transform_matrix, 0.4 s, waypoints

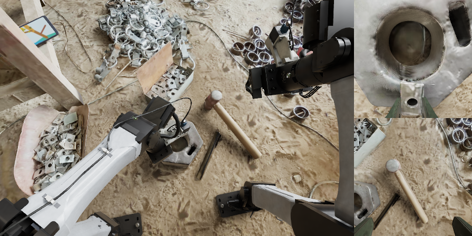R 271 -277 279, 43 0 -91, -3 -100 -1, 92. L 210 22 75, 5 -17 -98, -94 -35 2, 25. Camera 45 4 682, 40 -8 -91, -19 -98 0
right matrix: 0.904 -0.032 0.425 0.271 -0.034 -0.999 -0.004 -0.277 0.425 -0.011 -0.905 0.279; gripper: 0.092
left matrix: 0.348 -0.936 0.046 0.210 -0.921 -0.350 -0.168 0.022 0.173 0.016 -0.985 0.075; gripper: 0.025

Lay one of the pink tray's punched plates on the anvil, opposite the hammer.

right matrix: 0.904 -0.032 0.426 0.271 -0.034 -0.999 -0.004 -0.277 0.426 -0.011 -0.905 0.279
left matrix: 0.360 -0.932 0.042 0.210 -0.917 -0.361 -0.168 0.024 0.171 0.022 -0.985 0.069; gripper: 0.020
